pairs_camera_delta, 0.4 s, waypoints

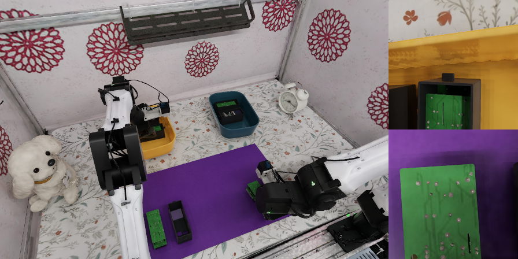R 217 220 672, -16 34 93, 94 -23 24, 48. L -162 -8 848, 32 35 88, 27 86 -44, 68. Camera 651, 0 -72 -69

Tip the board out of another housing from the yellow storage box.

R: position x=+2 y=+0 z=+0 rotation rx=+0.2 ry=+0.0 rz=+0.1 grip=+1 | L: position x=+4 y=+15 z=+37 rotation rx=+0.1 ry=-0.6 rz=+0.8 grip=-1
